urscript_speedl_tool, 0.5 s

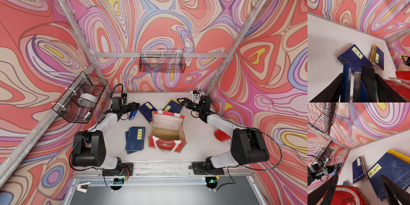R 220 575 488, -69 26 68, 60 73 33, 93. L -156 621 474, 52 52 67, 80 -57 -18, 67. Camera 798, 0 77 64, 100 0 0

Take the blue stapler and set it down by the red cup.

speedl(in_tool([0.000, -0.115, 0.082, 0.43, -0.35, 0.36]), a=5) # right
rq_move(0) # right
speedl(in_tool([0.049, 0.208, 0.132, -0.78, 0.07, -0.55]), a=5) # left
rq_move(181) # left
